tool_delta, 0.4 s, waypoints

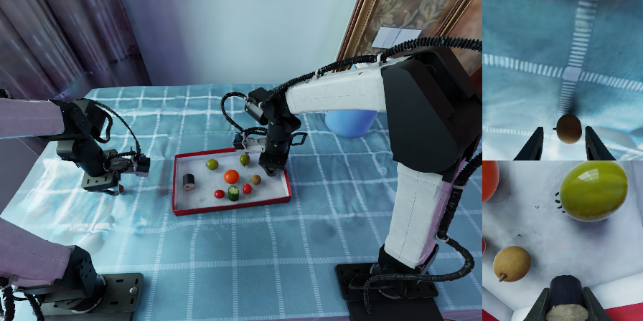R 96 522 371, 0 100 -1, 31 1 95, 33. L -332 524 312, 0 100 3, 20 3 -98, 42. Camera 551, 1 80 61, 100 -1 0

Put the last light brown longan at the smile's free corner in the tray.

R496497506500499500495 L499505511497499499489
